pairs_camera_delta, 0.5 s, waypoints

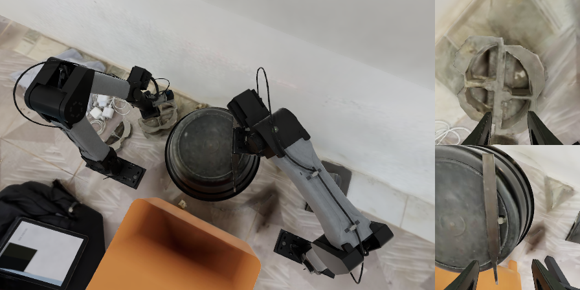R 90 -2 629, -4 9 100, 100 6 4, 59. L -265 -146 935, 17 15 97, 40 90 -20, 41. Camera 997, 0 -22 -98

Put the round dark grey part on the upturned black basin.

R: position x=-22 y=-4 z=+13 rotation rx=+0.2 ry=-2.3 rz=-0.4 grip=-1 | L: position x=+17 y=-6 z=+7 rotation rx=+0.6 ry=+2.9 rz=+2.3 grip=-1
